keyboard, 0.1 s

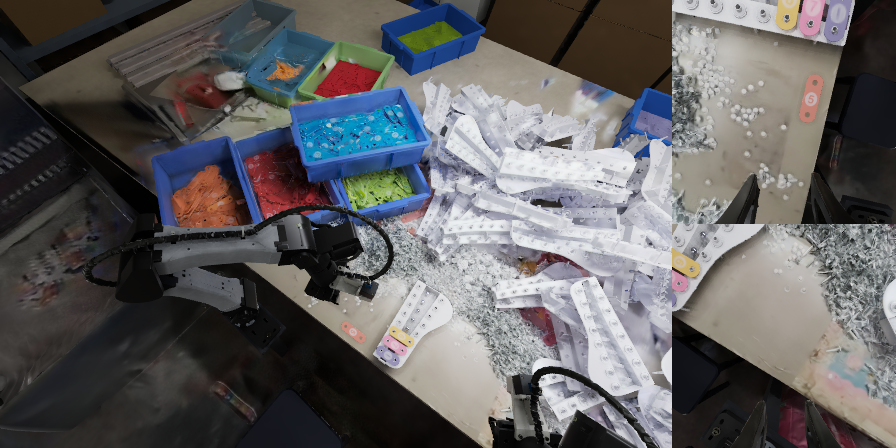R 303 675 -31, 2 91 41, 100 1 -7, 29. L 7 709 223, 32 93 -17, -41 -3 -91, 39. Camera 823, 0 87 50, 100 0 0

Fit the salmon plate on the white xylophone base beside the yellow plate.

R> d6 r1 s4 e2 x1 L> d5 f12 s9 e2 x1
